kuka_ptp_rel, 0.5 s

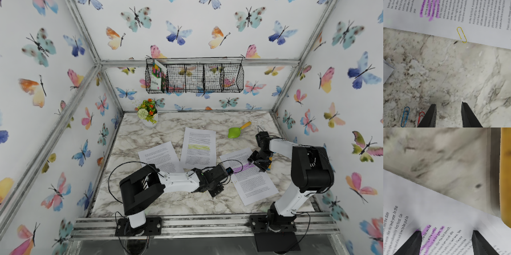R joints -1 101 56 -44 0 45, 284 -308 14, 1 0 -100, -72 -69 -1, 60. L joints -67 101 58 -16 -1 -4, 166 -69 52, 22 -45 -87, -89 -46 1, 30. Camera -122 73 873, 63 -2 -77, -2 -100 0

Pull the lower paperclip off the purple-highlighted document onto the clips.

R: GRIP(60.1)
L: PTP_REL {A1 -4.54, A2 18.96, A3 27.79, A4 -12.40, A5 -9.22, A6 -17.84}
L: GRIP(29.8)
